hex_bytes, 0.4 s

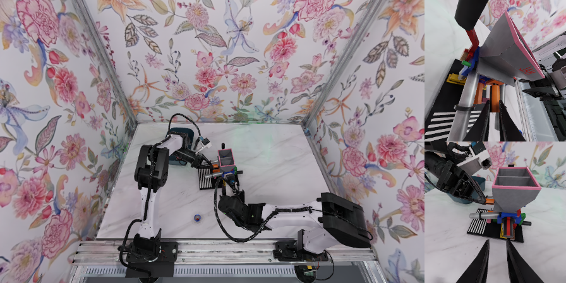R 71 748 355, -23 41 89, 97 0 25, 27. L -2 759 467, 90 35 -27, 5 -68 -73, 15. Camera 882, 1 77 63, 100 -1 0

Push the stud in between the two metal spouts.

800800800800800800B5A805803804800800800FFF
